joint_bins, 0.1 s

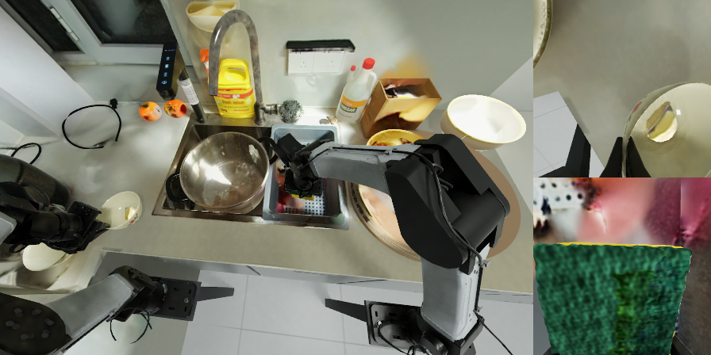R joints 40 127 84 -40 11 46, 347 -57 -26, 22 -7 -97, -12 -99 4, 68. L joints 57 69 41 -51 10 -17, 145 474 73, 25 7 -96, 92 -32 22, 5. Camera 47 3 578, 48 9 -87, 10 -99 -5

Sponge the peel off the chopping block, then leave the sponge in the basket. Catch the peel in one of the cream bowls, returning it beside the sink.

128 130 127 132 128 128 149 129 131 124 135 128 129 0
